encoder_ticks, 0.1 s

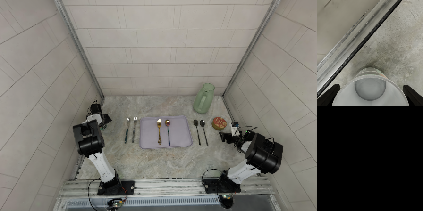R joints -40 94 28 23 -40 -28, 329 -440 40, 83 13 -54, -14 99 3, 92. L joints 22 112 72 -22 -9 -16, 418 493 43, 38 31 -87, 64 -77 0, 92. Camera -124 73 891, 65 -2 -76, -2 -100 1
1590,3116,2364,2311,1598,1729,92,2293,3321,2871,1796,1943,1862,92

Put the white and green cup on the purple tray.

1591,3107,2366,2325,1577,1726,93,2294,3321,2871,1796,1943,1862,93
